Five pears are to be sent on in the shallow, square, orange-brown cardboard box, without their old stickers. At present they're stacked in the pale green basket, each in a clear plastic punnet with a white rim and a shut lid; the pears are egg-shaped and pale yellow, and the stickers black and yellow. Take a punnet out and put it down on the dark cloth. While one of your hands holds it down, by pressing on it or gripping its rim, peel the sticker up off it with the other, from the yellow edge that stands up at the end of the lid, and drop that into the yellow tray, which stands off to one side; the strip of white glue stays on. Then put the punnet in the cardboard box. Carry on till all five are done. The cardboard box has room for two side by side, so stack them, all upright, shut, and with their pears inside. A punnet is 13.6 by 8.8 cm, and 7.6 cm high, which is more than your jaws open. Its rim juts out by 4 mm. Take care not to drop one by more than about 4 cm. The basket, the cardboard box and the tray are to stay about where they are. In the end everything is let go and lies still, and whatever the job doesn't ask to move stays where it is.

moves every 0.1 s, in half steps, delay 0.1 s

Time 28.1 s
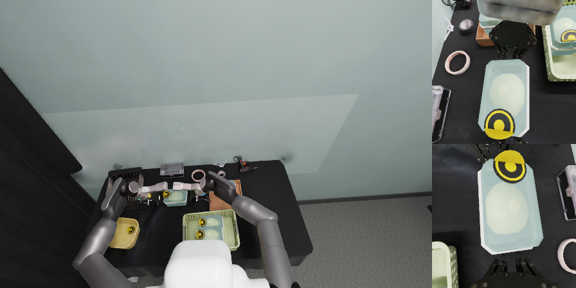C549 R448801408449583521508480598013e540726339 L412801406550583525516520403012e372727307

R487562492 L506564495
R489538496 L512540499
R489528496 L512530499
R495510496 L500514500
R499500496 L489502498
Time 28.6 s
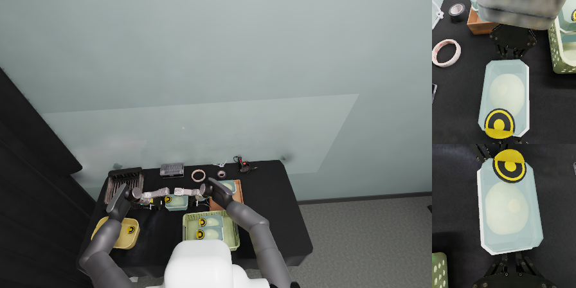C549 R447812407449583520509481598013e533731336 L411812405550583524515519403012e374730309

R509496498 L480492500498492497509
R518496501 L473484501495484496509
R522488503498508501524 L478472501490466490506
R524478505497512502524 L487462502486452485500
R514460505494518505514 L488458501484444482500
